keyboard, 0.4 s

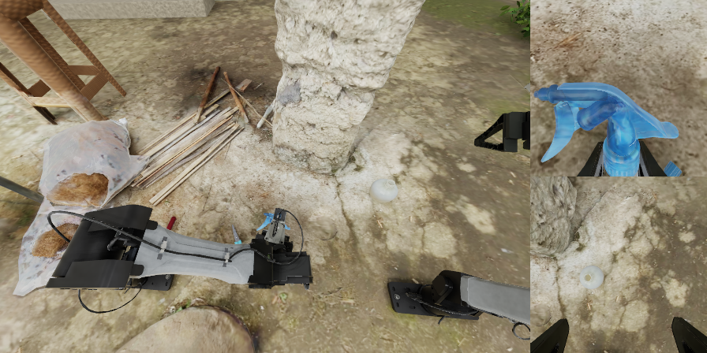R 478 306 263, 4 88 48, 99 1 -10, 92. L 12 597 163, 15 73 66, 97 2 -25, 30. Camera 622, -3 84 54, 100 4 0

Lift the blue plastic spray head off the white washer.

L> a1 r28 w12 k10 e3 j2 x30
